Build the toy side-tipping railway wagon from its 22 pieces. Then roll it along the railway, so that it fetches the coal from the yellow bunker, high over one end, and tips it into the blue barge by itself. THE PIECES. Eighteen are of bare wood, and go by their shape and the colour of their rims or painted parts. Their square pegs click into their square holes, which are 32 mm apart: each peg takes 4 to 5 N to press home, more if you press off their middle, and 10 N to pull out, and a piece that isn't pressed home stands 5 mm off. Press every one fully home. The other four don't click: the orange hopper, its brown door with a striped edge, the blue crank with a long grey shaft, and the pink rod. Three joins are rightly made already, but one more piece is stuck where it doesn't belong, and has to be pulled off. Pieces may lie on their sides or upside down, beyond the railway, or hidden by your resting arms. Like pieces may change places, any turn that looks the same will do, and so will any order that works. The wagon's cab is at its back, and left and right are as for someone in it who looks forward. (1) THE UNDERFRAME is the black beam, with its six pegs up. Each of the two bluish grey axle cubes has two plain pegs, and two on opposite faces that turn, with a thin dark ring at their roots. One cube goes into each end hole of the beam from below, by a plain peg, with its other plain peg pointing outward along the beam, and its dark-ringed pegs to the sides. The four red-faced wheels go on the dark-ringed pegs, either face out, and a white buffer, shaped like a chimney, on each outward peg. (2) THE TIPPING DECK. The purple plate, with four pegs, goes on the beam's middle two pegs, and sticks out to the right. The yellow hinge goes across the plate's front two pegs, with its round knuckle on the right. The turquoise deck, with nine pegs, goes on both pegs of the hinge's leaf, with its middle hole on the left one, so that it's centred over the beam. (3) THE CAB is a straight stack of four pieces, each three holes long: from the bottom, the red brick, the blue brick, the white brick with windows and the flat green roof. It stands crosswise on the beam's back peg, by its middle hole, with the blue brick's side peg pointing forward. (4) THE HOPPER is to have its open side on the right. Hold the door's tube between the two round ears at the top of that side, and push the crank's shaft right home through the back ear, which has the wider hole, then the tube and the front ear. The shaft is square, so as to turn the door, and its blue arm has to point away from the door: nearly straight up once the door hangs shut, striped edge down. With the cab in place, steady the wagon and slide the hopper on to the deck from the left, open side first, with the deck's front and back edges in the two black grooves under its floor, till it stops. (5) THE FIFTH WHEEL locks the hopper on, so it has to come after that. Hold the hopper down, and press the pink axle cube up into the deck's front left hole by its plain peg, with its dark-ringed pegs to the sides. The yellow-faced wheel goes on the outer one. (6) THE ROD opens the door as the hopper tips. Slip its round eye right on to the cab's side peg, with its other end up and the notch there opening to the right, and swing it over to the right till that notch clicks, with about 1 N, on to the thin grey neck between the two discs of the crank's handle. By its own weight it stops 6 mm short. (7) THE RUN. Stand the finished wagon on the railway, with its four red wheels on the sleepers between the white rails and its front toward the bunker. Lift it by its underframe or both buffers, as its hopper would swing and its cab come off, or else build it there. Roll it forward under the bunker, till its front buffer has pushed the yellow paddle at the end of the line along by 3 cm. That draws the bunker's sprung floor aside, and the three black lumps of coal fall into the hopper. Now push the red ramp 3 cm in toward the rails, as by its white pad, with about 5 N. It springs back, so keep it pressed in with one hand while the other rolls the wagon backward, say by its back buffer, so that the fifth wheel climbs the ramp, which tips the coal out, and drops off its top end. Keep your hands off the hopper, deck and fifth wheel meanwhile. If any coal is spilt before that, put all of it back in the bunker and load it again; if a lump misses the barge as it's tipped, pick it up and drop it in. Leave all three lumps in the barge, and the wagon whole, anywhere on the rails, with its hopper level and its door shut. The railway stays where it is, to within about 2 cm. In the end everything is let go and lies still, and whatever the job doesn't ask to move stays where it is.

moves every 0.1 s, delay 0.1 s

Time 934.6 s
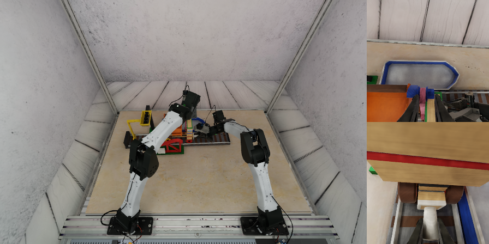C548 R519711404419558505495484599018 L503663414501567574600495503021

R500497501 L494511491494499503500
R499497501 L494511491494499503500
R499498501 L495511491494500504500
R499497501 L494510491494500504500
R500498501 L494510491494500504500
R499497501 L494510491494500504500
R499498501 L494510491494500504500
R500497501 L494510491494500504500
R499498501 L495510492495500503500
R499497501 L496509493496500503500
R500497501 L497507495497500502500
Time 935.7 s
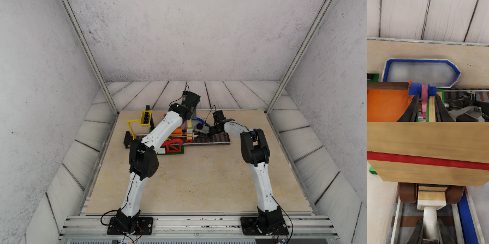C548 R519711404419558505495484599018 L502664413500569572600496504021

R499497501 L498505496
R500497501 L499505497
R500497501 L499504498
R499497501 L499504498
R500497501 L499504498
R500497501 L499504498
R499497501 L499504498
R499497501 L499503498
R499498501 L499504498
R500497501 L499504498
R499497501 L501501490500500501500
R500498501 L502500484502500501500
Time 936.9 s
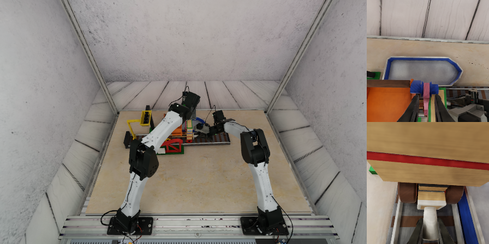C548 R519711404419558505495484599018 L502665412499570571600497504021

R500498501 L503495480503501501500
R499497501 L504482485506500499500
R499497501 L507473489510500497500
R499497501 L506478490510500497500
R500497501 L504486490509500498500
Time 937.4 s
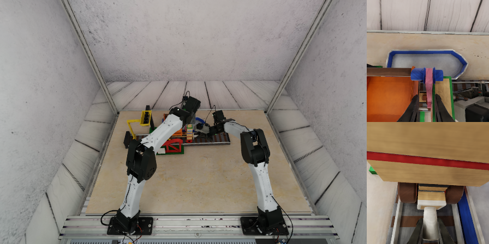C548 R519711404419558505495484599018 L501670408497572569600501503021

R500497501 L504486492508500498500
R499498501 L505485495509500498500
R499497501 L505485495509500498500
R499497501 L505485495509500499500
R499498501 L505485496507500499500
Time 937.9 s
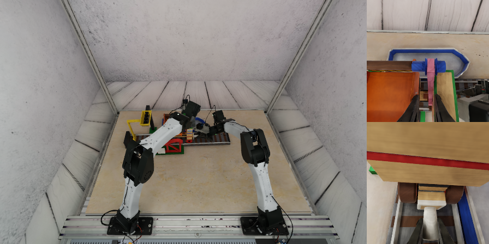C548 R519711404419558505495484599018 L500672406496569572600502504021

R500498501 L505485496506500499500
R500498501 L505485496505501499500
R499497501 L504486496505501499500
R499497501 L504486495504501499500
R500497501 L504486495504501499500
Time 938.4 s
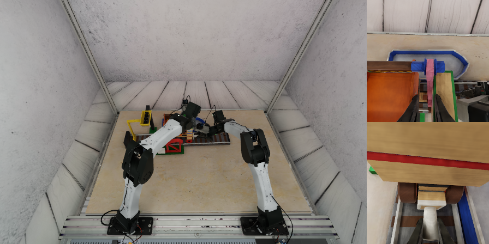C548 R519711404419558505495484599018 L501672406496568573600501504021

R500497501 L504485495504501499500
R500497501 L504485495504501499500
R499497501 L504486495504501499500
R500497501 L504486495504501499500
R500497501 L504485495504501499500
R500497501 L504485495504501499500
R499497501 L504485495504501499500
R500497501 L504486495504501499500
R499498501 L504485495504501499500
R499498501 L503486496504501499500
R499498501 L502487497504500499500
R499498501 L502487497504500499500
